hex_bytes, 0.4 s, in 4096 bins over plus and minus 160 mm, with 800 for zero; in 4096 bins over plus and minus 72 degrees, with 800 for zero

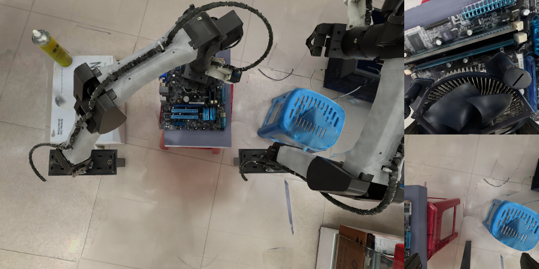R 342 499 283, -2 89 45, 100 2 -1, 92. L 45 672 264, 4 100 4, -29 5 -96, 85. Camera 808, 8 99 12, 100 -8 0

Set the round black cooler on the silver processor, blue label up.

80080080080080080000080180F81B7F87F7806871
